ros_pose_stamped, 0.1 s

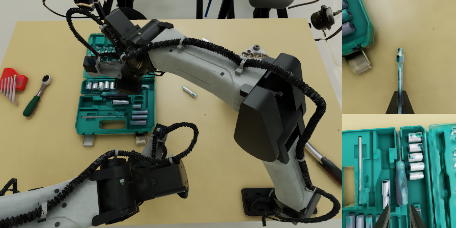R 331 139 72, 1 50 -86, 100 -4 -1, 27. L 117 37 38, 38 -15 -91, -36 -93 0, 6. Camera 67 -3 554, 34 -2 -94, -2 -100 1
right_pose: {position: {x: 0.3313, y: 0.1388, z: 0.0722}, orientation: {x: -0.697, y: -0.667, z: -0.186, w: 0.183}}
right_gripper: {position: 0.0268}
left_pose: {position: {x: 0.1171, y: 0.0374, z: 0.0381}, orientation: {x: 0.962, y: -0.178, z: 0.205, w: 0.040}}
left_gripper: {position: 0.0060}

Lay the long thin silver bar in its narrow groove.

right_pose: {position: {x: 0.3361, y: 0.0933, z: 0.0872}, orientation: {x: -0.750, y: -0.618, z: -0.174, w: 0.160}}
right_gripper: {position: 0.0256}
left_pose: {position: {x: 0.1315, y: 0.0542, z: 0.0760}, orientation: {x: 0.941, y: -0.258, z: 0.213, w: 0.054}}
left_gripper: {position: 0.0000}
